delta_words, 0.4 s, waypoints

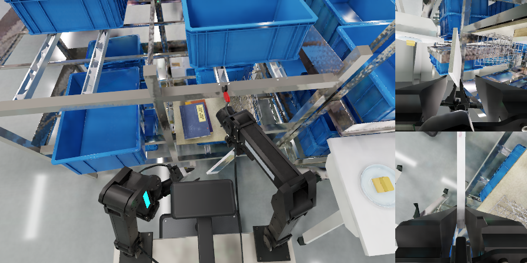R 160 816 270, 19 98 3, -56 8 82, 9. L -10 886 176, 86 21 46, -49 11 87, 43. Camera 979, 0 92 38, 100 0 0

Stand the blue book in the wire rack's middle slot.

R right 39 up 23 away 12 tipaway 19 ccw 19 tipright 7 close 9 L left 6 down 16 away 34 tipnear 15 ccw 11 tipright 7
